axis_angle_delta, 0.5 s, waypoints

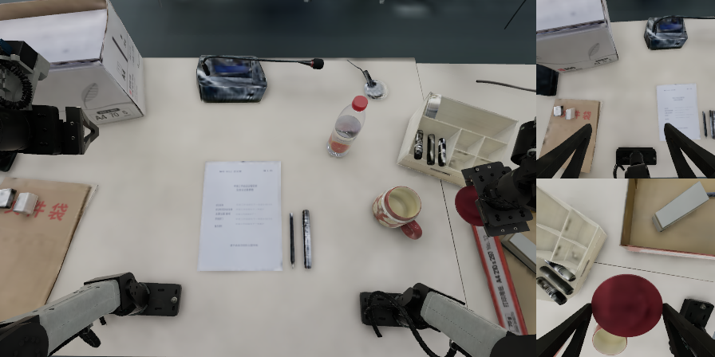R 220 -436 153, 7 -26 -96, -98 -19 -2, 89. L 273 352 322, 48 1 -88, 0 -100 -1, 94. Camera 54 2 728, 34 2 -94, 4 -100 0

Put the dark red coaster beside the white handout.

right position: 3.9 20.3 -2.5; rotation: 0.01 0.05 1.00 33.7; gripper: 4.8
left position: 0.0 0.0 0.0
